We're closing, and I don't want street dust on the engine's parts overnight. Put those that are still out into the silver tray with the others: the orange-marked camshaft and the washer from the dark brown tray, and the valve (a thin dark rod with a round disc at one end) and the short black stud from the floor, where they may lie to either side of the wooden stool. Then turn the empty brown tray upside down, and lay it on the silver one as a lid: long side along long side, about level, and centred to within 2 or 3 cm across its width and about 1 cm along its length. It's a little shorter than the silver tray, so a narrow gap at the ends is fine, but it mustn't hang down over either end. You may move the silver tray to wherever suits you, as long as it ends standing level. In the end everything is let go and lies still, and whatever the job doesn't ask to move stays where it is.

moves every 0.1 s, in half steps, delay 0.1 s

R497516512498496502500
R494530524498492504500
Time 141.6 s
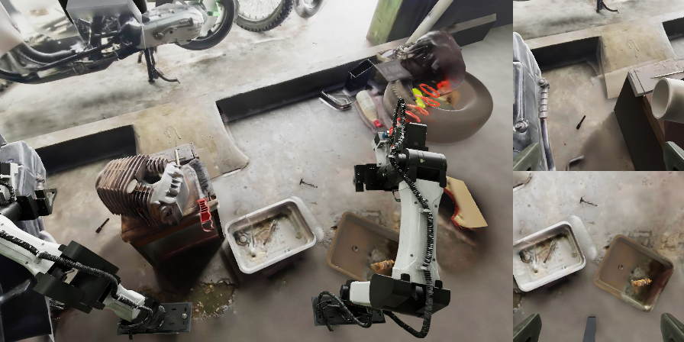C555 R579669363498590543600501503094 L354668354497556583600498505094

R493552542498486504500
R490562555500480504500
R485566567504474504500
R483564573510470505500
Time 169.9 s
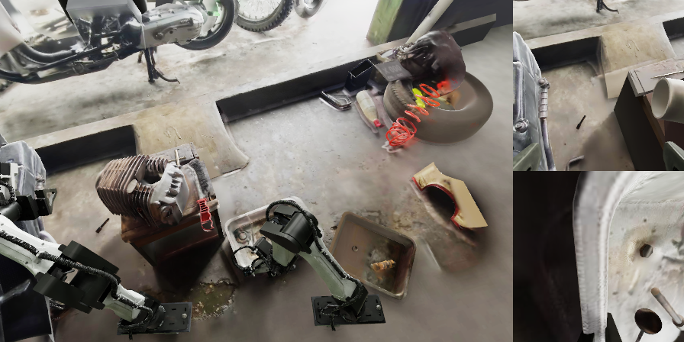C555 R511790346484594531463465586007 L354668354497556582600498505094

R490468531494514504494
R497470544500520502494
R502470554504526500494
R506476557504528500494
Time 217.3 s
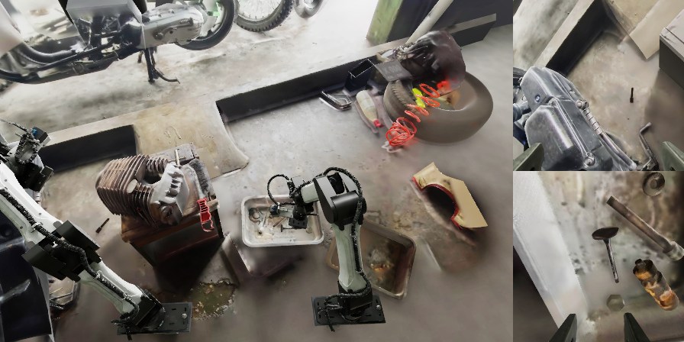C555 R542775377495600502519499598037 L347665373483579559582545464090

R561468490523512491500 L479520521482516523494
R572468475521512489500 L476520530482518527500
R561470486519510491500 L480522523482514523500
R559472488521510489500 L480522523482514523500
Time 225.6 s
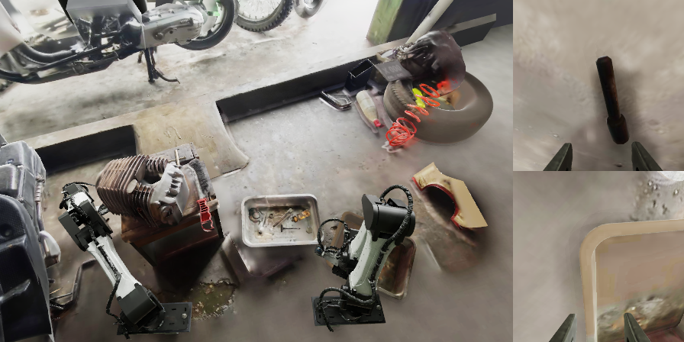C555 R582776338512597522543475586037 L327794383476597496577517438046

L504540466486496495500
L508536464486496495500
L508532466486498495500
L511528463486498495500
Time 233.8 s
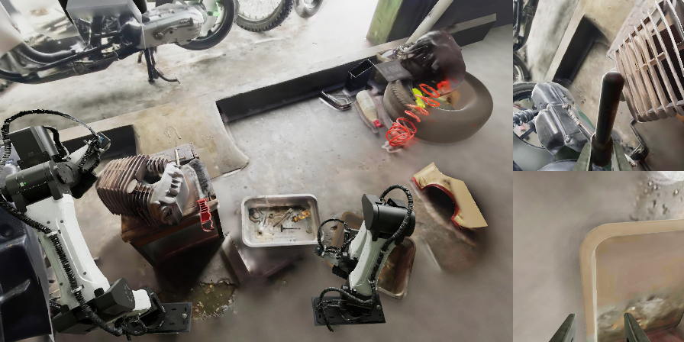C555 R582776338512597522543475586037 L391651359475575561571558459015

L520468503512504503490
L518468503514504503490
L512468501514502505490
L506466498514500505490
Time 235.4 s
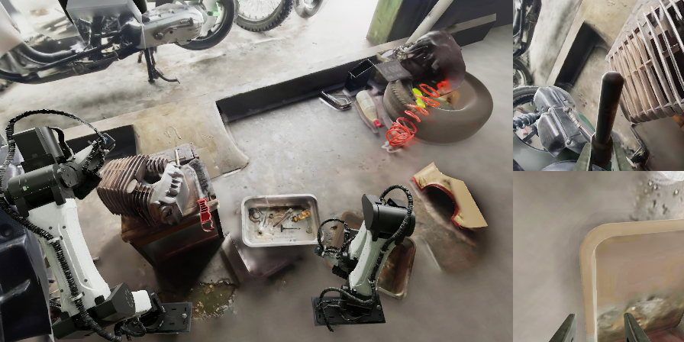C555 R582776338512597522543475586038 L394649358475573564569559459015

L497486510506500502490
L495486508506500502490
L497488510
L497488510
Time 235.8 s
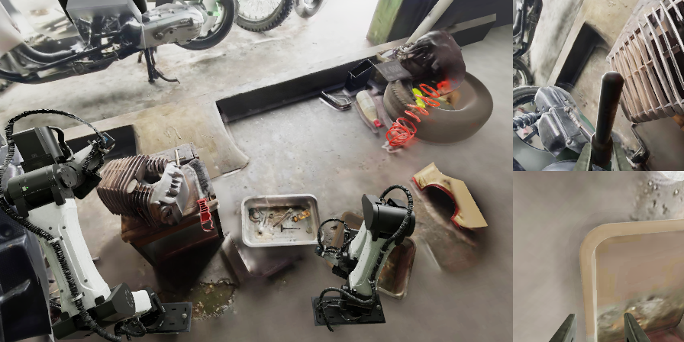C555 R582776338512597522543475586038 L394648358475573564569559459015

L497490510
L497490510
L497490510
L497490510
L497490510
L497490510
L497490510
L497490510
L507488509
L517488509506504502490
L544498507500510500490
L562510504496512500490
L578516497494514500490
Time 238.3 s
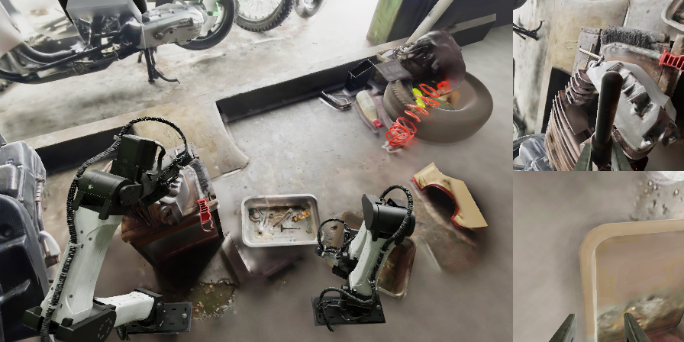C555 R582776338512597522543475586038 L437656358494577563552557436015

L565564512489504511490
L551556515491502509490
L549556515495498510490
L551556511497500512490
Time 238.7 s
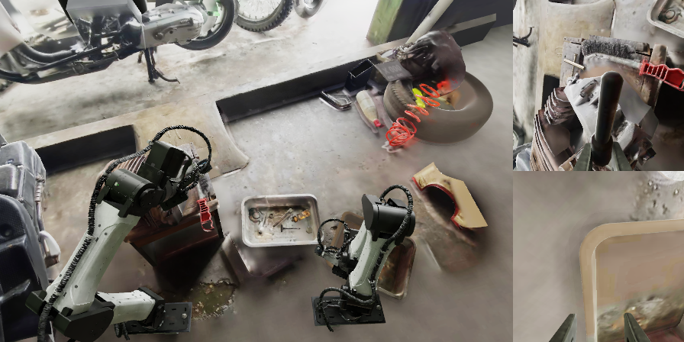C555 R582776338512597522543475586038 L447663357494580560546555431015

L566564508495504512490
L547554511495500512490
L543558513497498512490
L547562511497500512490
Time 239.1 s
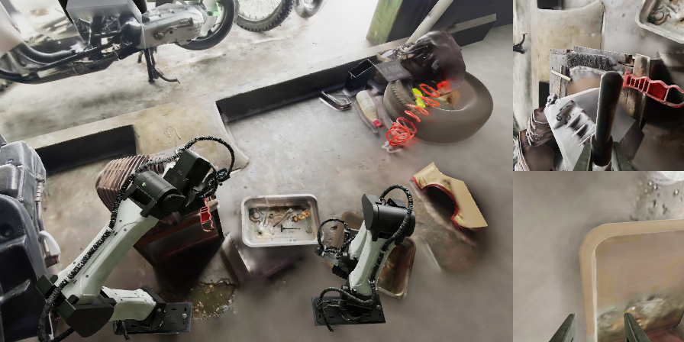C555 R582776338512597522543475586038 L457670357494581559541555428015

L558574508497504514490
L545562509497502512490
L541564511497500512490
L543566513497500512490
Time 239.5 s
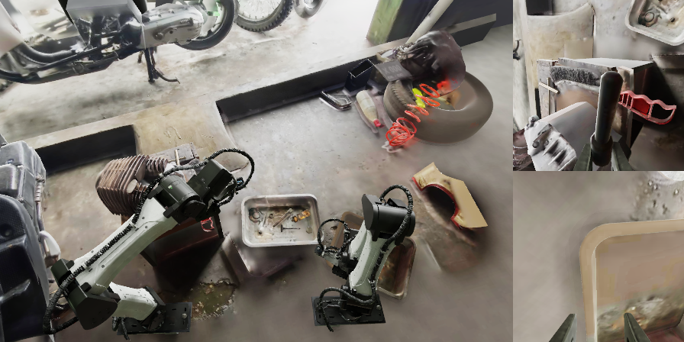C555 R582776338512597522543475586038 L466678356494582557536555425015

L551580509495502516490
L540570509495502514490
L535572510497500514490
L533574512497500512490
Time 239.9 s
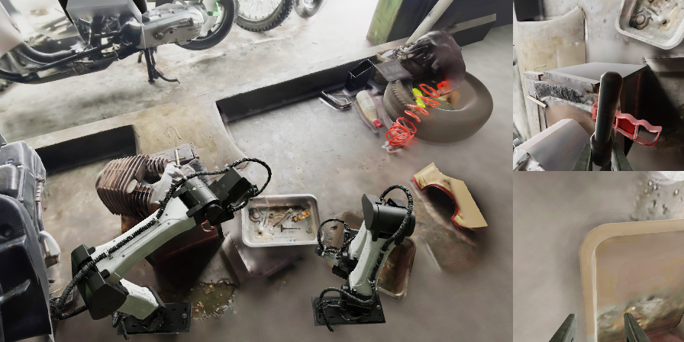C555 R582776338512597522543475586038 L474686357493583555532554422015

L541588513495502514490
L531578512495502514490
L529578512493504514490
L529580512493504512490
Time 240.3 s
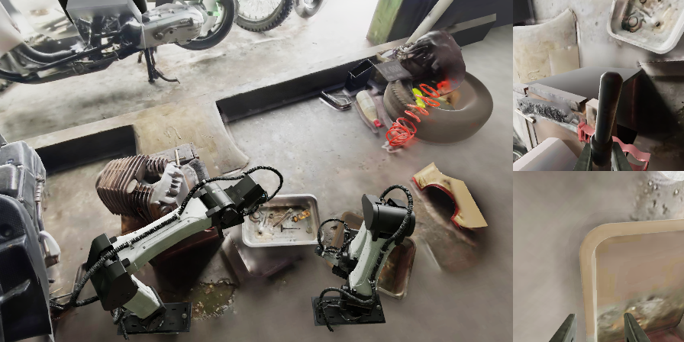C555 R582776338512597522543475586038 L480696358491584553529553420015

L535594510489506511490
L528588506489506511490
L521592511487506511490
L519596515485504509490
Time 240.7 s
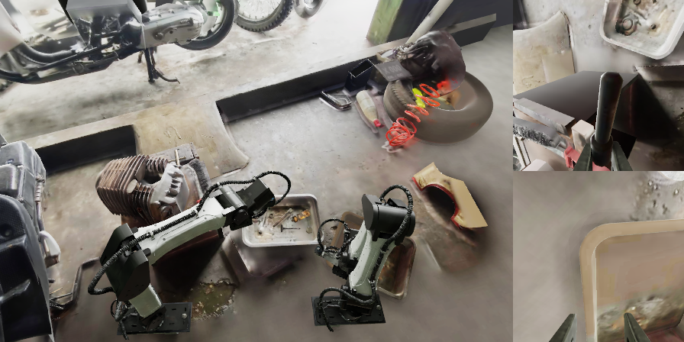C555 R582776338512597522543475586038 L485705360490585552526552419015

L519608521483504509490
L511596515483506509490
L507596515483508509490
L507596516485508507490
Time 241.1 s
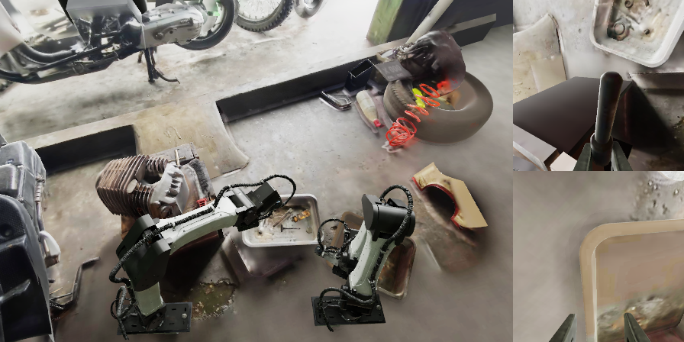C555 R582776338512597522543475586038 L489716363489587548525549417015

L513610519483510509490
L505598510483510511490
L503598512483510509490
L503598516486510505490
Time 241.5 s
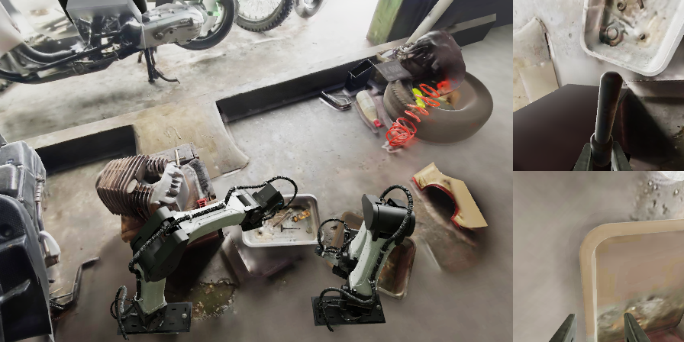C555 R582776338512597522543475586038 L493726367490589545523546414015

L505610522486510505490
L499596514485510507490
L501596514486512505490
L507594520488514503490
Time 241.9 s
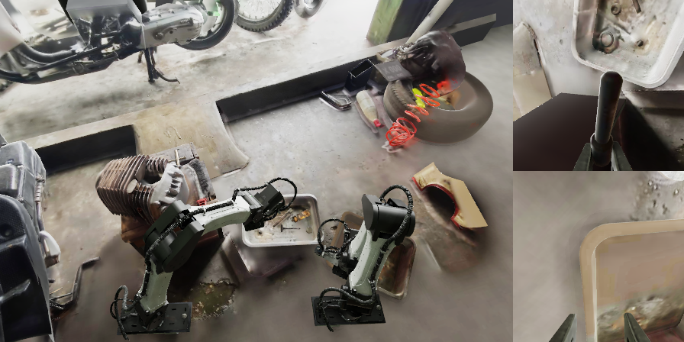C555 R582776338512597522543475586038 L495737371491590543522544413015

L510606529488514501490
L510614533490514499490
L514608535492516497490
L521598540494516494490
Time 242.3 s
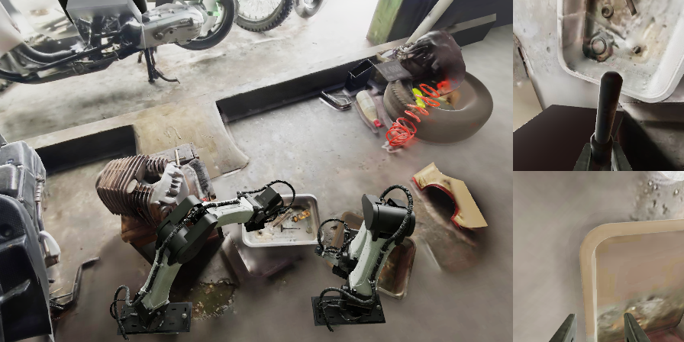C555 R582776338512597522543475586038 L496750375492591540519541411015

L520598537496518494490
L516604533496518494490
L508608527494520494490
L505586518494516496490
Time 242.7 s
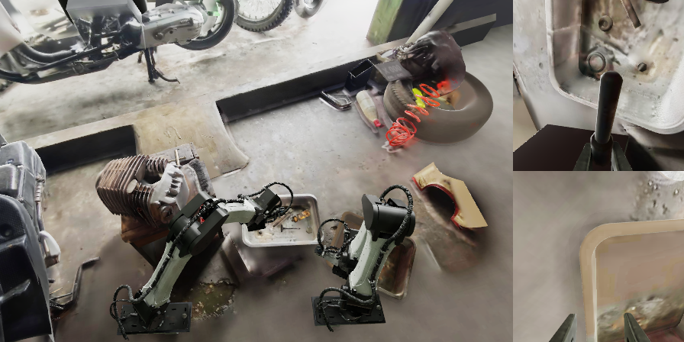C555 R582776338512597522543475586038 L498765381498592540516540410015

L505584516496516496490
L507588516498516496490
L507600516498516496490
L497614510496514498490
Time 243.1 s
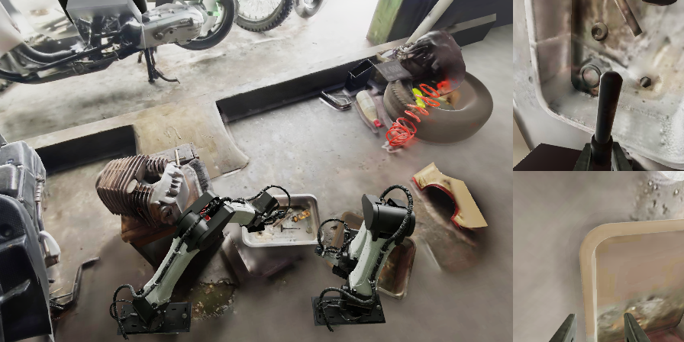C555 R582776338512597522543475586038 L500776384503591541513540409015

L491616507494512500490
L496594506496512500490
L496584506496510500490
L496576504496508500490
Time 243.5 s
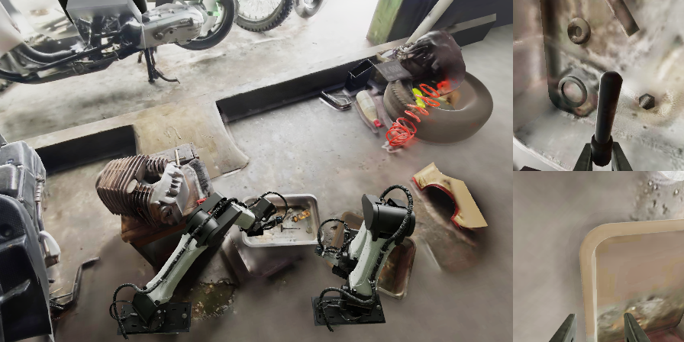C555 R582776338512597522543475586038 L499788385503592540511540409015

L494568502496508500490
L488566495494506502490
L485564491494506504490
L487556491494506502490
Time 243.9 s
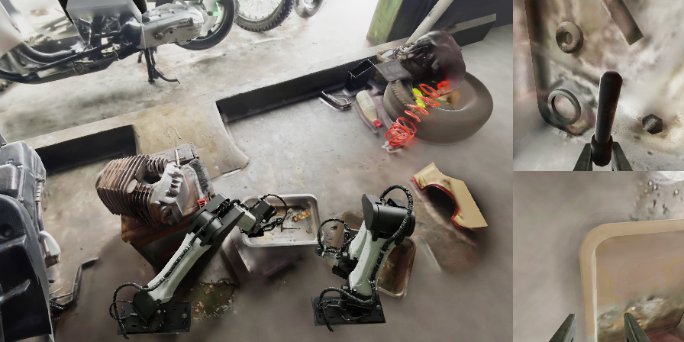C555 R582776338512597522543475586038 L500794386505591541511541409015

L485550489494506504490
L483542487492506503490
L485536489492506503490
L485536489492506503516
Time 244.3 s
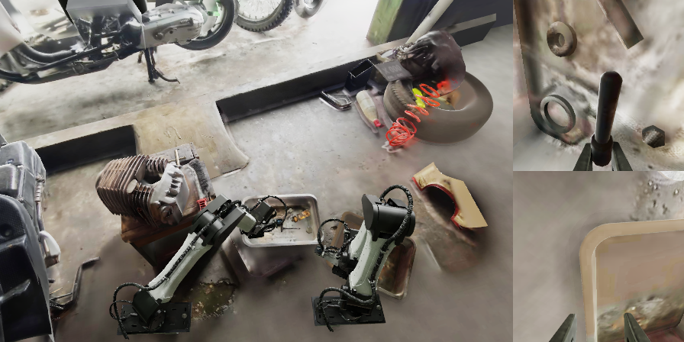C555 R582776338512597522543475586038 L501796387505591542511541409014

L483536487492506503516
L481538485492506505514
L479540483492506505500
L479540481492506505500
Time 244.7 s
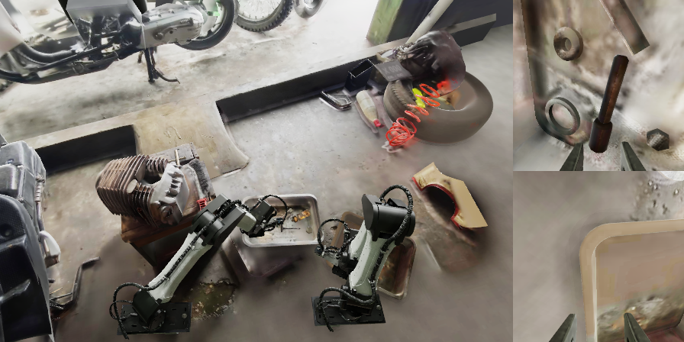C555 R582776338512597522543475586038 L501796388506590542512541410029

L479540481492506505500
L481532479491506507500
L484524477491506507500
L487516477493506510500
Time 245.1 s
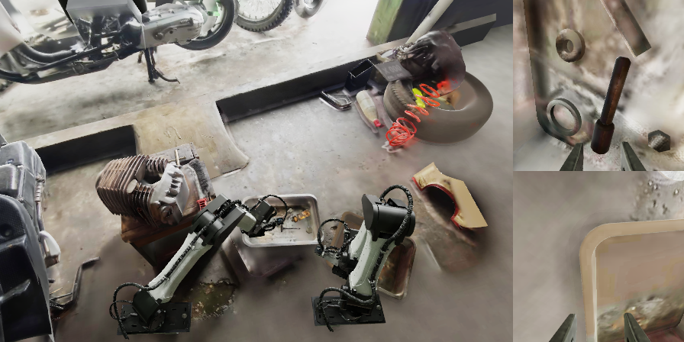C555 R582776338512597522543475586038 L501796388506590543512542410029

L490506475493506510500
L485508479493506510500
L485508479493506510500
L485508479493506510500
L485508479493506510500
L485508479493506510500
L485508479493506510500
L485508479493506510500
L485508483493504508500
L489504489496502506500
L492500493
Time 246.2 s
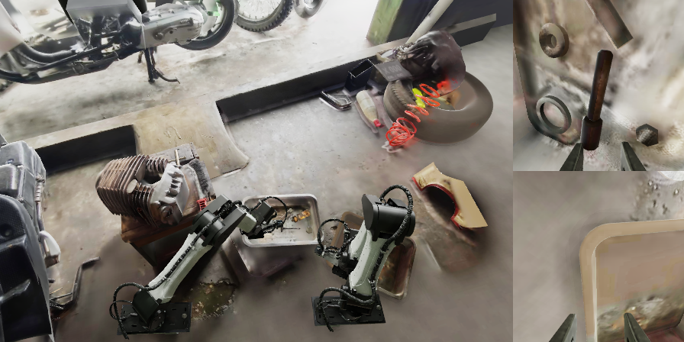C555 R582776338512597522543475586038 L501797386505591541509540409029

L494500496
L494500496
L494500496
L494500496
L494500496
L494500498
L494500496
L496498498
L496498498
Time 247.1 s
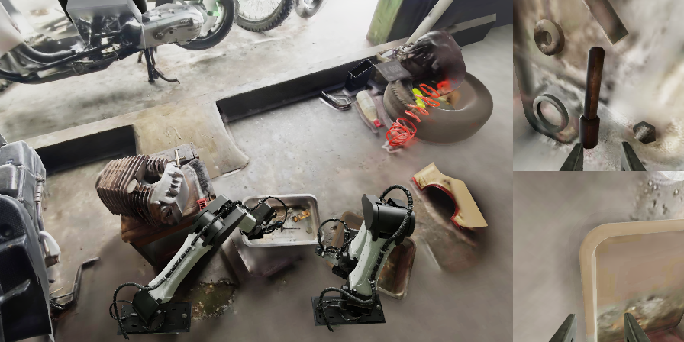C555 R582776338512597522543475586038 L500797385504592540508539408029

hold
hold
hold
hold
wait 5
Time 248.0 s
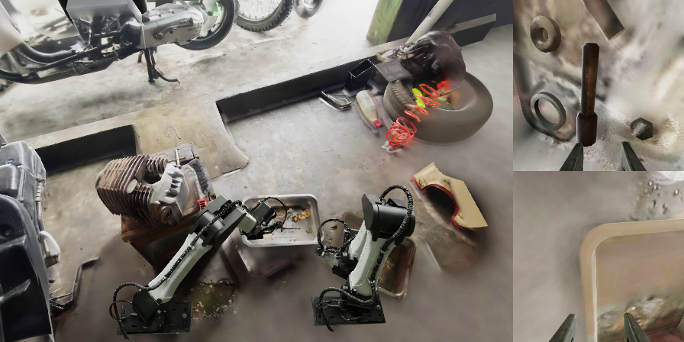C555 R582776338512597522543475586038 L500797385504592539508539408029

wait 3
R498508498
R496516496500498502500
R499536512506498502500
R502550534514496503500
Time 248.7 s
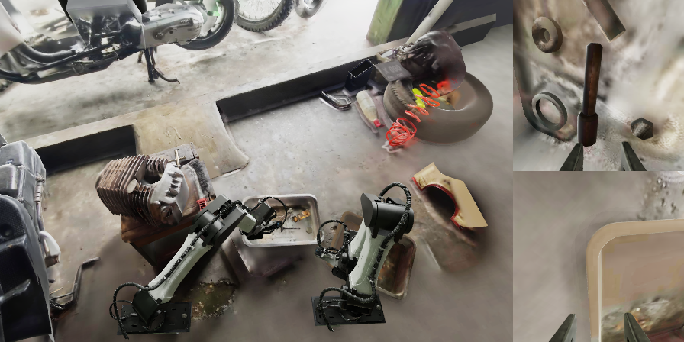C555 R581779335511598519544478587038 L500797385504592540508539408029

R503558542518496501500
R506550557522496501500
R506530561524496502500
R507522551522496501500
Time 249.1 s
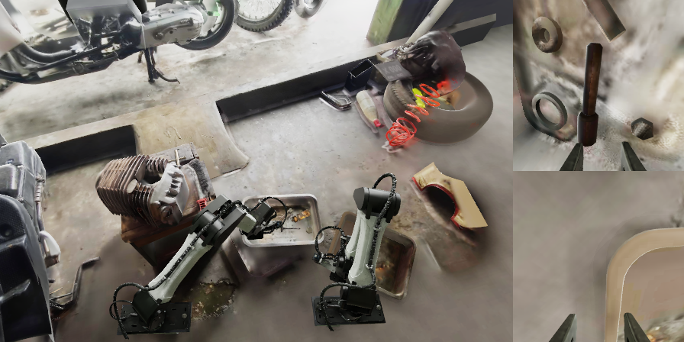C555 R582789336511597519543478587038 L500797385504592540508539408029

R504522534514496501500
R502524524510496503500
R501520520508496503500
R503516518508498501500
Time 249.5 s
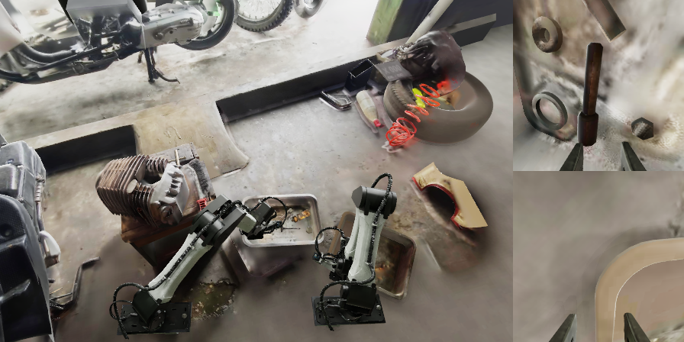C555 R582793337512597521543476587038 L500797385504592540508539408029

R501516516506498500500
R501512516506498500500
R501510514
R503510508502498500500
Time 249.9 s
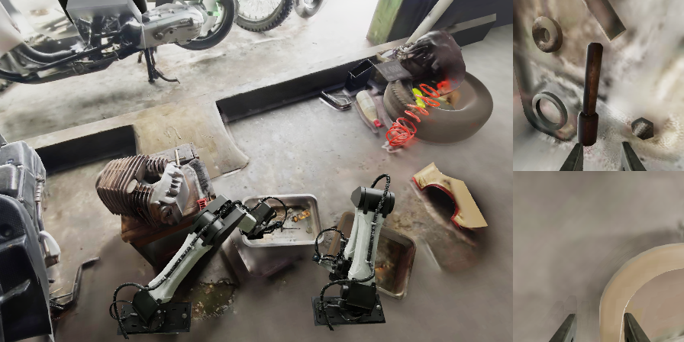C555 R582795337512597521543476587038 L500797385504592540508539408029

R504508506
R503504510
R501504508
R501502508
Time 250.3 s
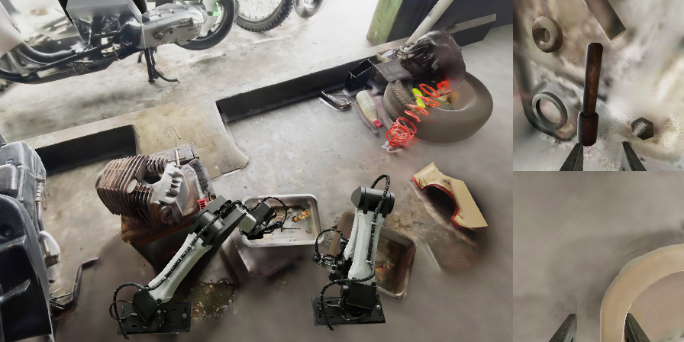C555 R583796337512597521543476587038 L500797385504592540508539408029

R501502508
R501504508
R501504508
R501502508
R499502508
R500502506
R501502508
R502502506
R500502506
R500502506502498500462
R502502506502500500462
R500504506502500500484
R498506500498498502494
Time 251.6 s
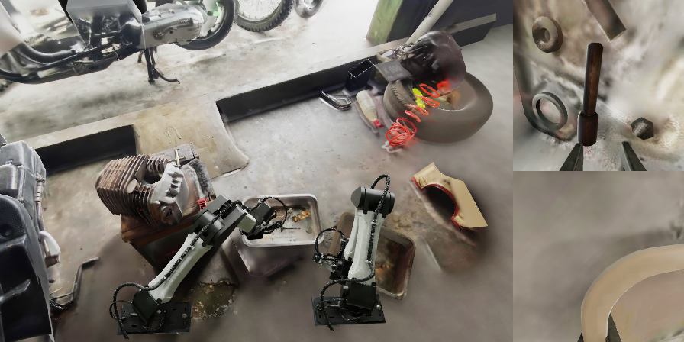C555 R583795338513596524542473586007 L500797385504592540508539408029

R498506498498498502494
R498506498498500502494
R498506498
R498506498
R498506498
R498506498
R498506498
R498506498
R496504496
R496504496
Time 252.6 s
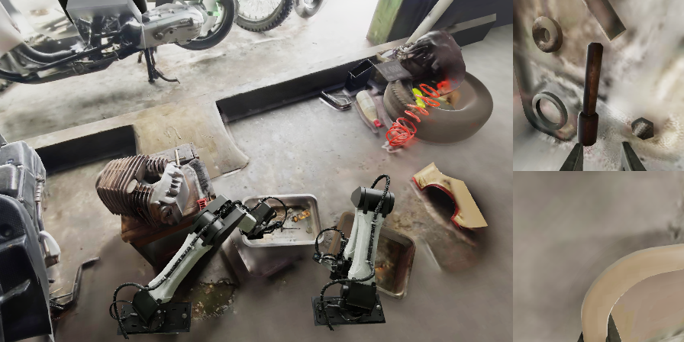C555 R583795339513596524542473586007 L500797385504592540508539408029

R496504496
R496504496
R496504496
R496504496
R496504496
R502492500502498498494 L491500489498500502500
R510482507504498494494 L481502481496500504500
R512474503505498492494 L483482481496500504500
R514466497503500490494 L491462491
R518448503505500488494 L502428498
R521434509505500486494 L506406502
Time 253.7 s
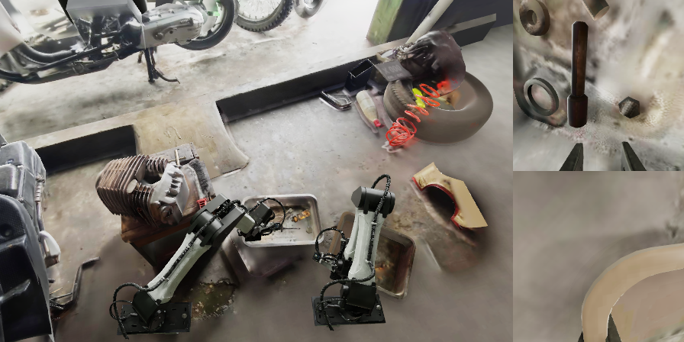C555 R584794339513596525542472586007 L497794382502593538507538408029

R523422516507500484494 L520388499498494498500
R526414526513500481494 L530380496498488496500
R522410538517502483494 L536388470490478493500
R515410541517506485495 L543392451487468491500
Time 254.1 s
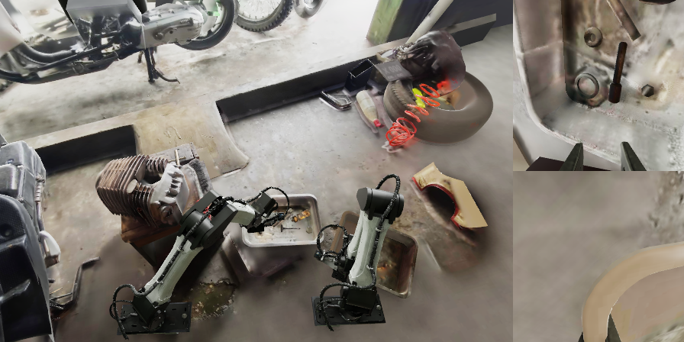C555 R583785338513596523542474587007 L501776384504592540510539409029

R504410562521512491495 L543400427481458485511
R495410580522518497495 L540406412475452482511
R481412573520526507495 L525414399471448480514
R471412574519532515495 L517420393467446480509
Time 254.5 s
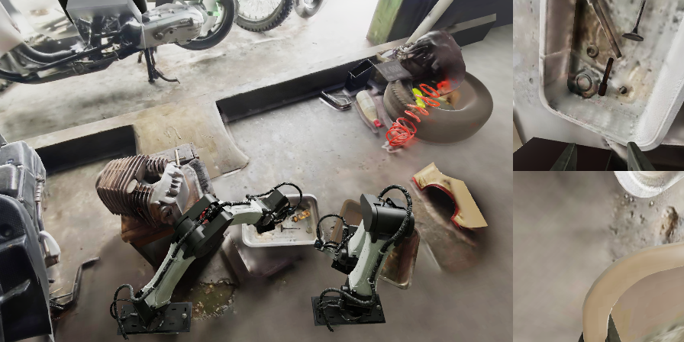C555 R581773345512595528544470584007 L509759375504593536526534410040

R463408570521536521495 L517416395470444476514
R458406565520538525495 L519414395470444476510
R455404567520540529495 L521408395470444474514
R455400573522540530494 L523406397470444474509
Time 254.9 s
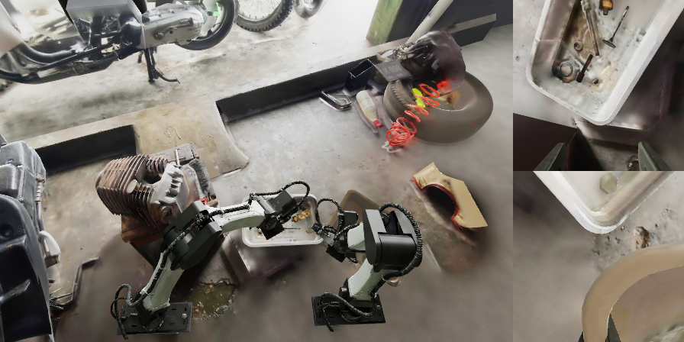C555 R574762352504595531560473576007 L513743363508595529550522416057

R455398579524540530494 L521402397470444476514
R454394581526540530495 L523400399470442476510
R453394579524542530495 L523398399472442476513
R451392577524542532495 L519398399470442476509
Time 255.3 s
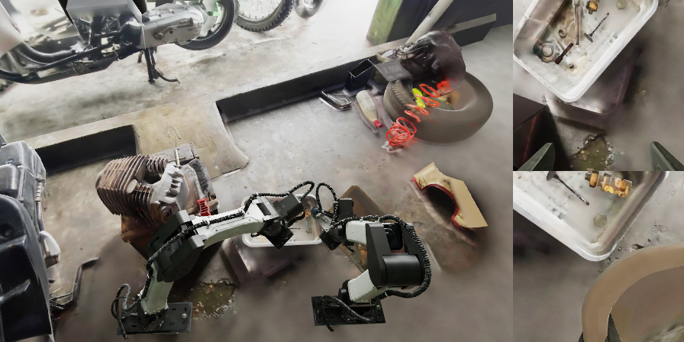C555 R565750360493594533578484561007 L517725347514596522573505431076

R453400569522540530495 L514408405471448478510
R458406563522538528494 L512416415473452480506
R464412556520534523495 L509430426475456484500
R458406555520536525495 L511430425475456482500
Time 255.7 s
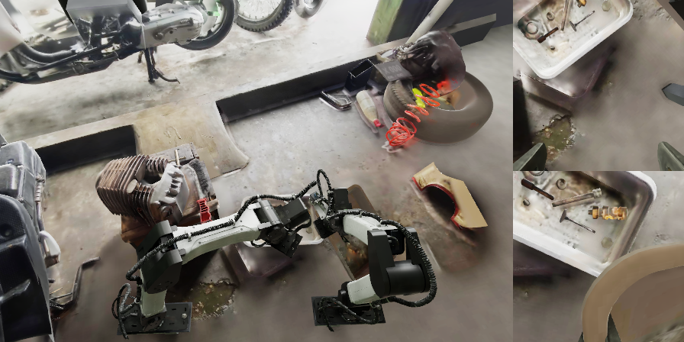C555 R558743364487593534588495548007 L519712337520596519584493446085

R452398555520536529494 L513426419473454482500
R444390554520538533495 L515436427477458482500
R443388548518540537494 L516450437479462483500
R443390538515540539495 L511492461485470491500
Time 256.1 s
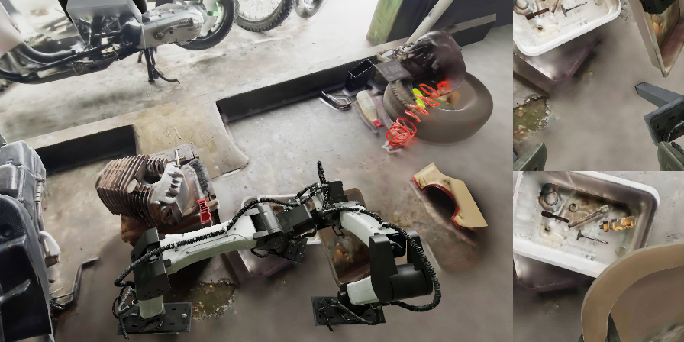C555 R551735367481592535594507532007 L521702327525596516591482463085

R446392528513538543494 L510524477486476499500
R449394519511536545495 L509526489490484499500
R449392515509534549494 L505524490492490501500
R455392513509530551495 L507520492494494500500
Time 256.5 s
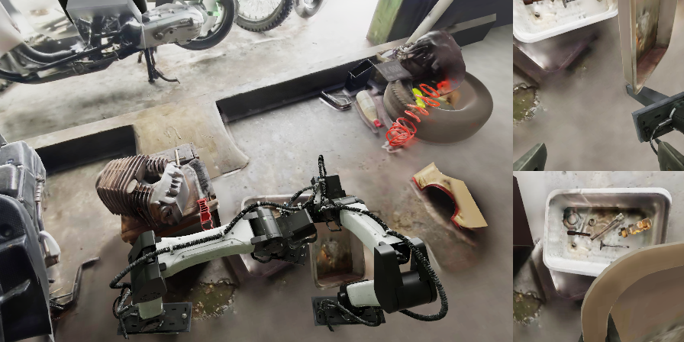C555 R544727367472589536596524514007 L522702324526595515594479473085

R461392511508530555495 L511516493494496500500
R462410495504524554495 L511516493494496500500
R463426478498518556494 L513514493
R462428475502508558494 L511514493
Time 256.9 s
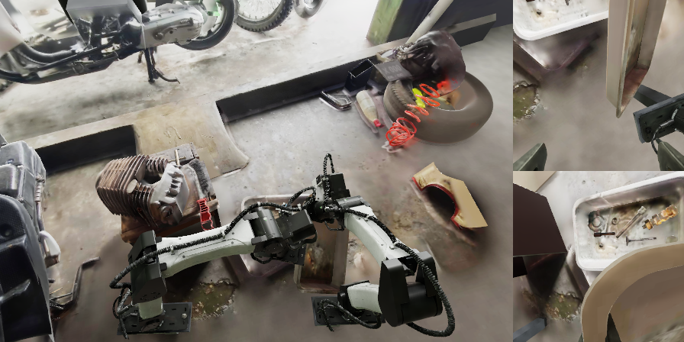C555 R539719364459584536590545499007 L521702324525596515594479474085

R458430471504500560495 L511514493
R454428471510490561494 L511514493
R450422473516482561494 L513514493
R448424472518476559494 L513514493
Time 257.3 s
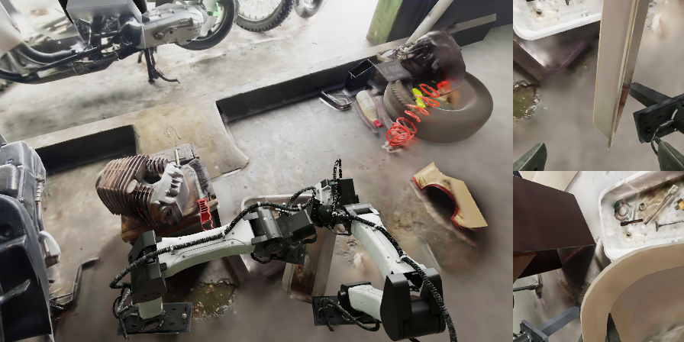C555 R536715359441574533577564493007 L521702324525596515594479474085

R448424474520474555495 L511512493
R457430487523478544495 L511512493
R461434489523478540495 L511514493
R464438492524478538494 L511514493
